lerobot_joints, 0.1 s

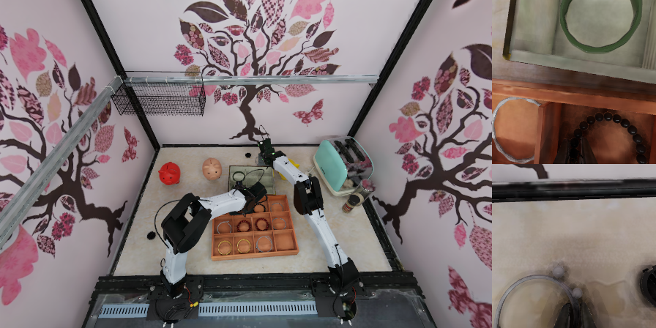R joints 23 160 145 -36 17 19, 632 -85 14, 66 -3 -75, -3 -100 1, 10. L joints -47 112 75 -45 -24 -51, 313 79 34, 39 21 -90, 15 -98 -16, 10. Camera -123 47 883, 64 -1 -77, -1 -100 0
{"right_j1.pos": 23.5, "right_j2.pos": 159.9, "right_j3.pos": 145.3, "right_j4.pos": -36.0, "right_j5.pos": 16.7, "right_j6.pos": 19.0, "right_grip.pos": 11, "left_j1.pos": -47.3, "left_j2.pos": 111.8, "left_j3.pos": 75.1, "left_j4.pos": -45.3, "left_j5.pos": -24.5, "left_j6.pos": -50.9, "left_grip.pos": 11}

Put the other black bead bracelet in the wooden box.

{"right_j1.pos": 23.5, "right_j2.pos": 161.0, "right_j3.pos": 145.4, "right_j4.pos": -37.8, "right_j5.pos": 16.4, "right_j6.pos": 19.3, "right_grip.pos": 0, "left_j1.pos": -47.3, "left_j2.pos": 111.2, "left_j3.pos": 75.5, "left_j4.pos": -46.4, "left_j5.pos": -24.5, "left_j6.pos": -50.8, "left_grip.pos": 26}
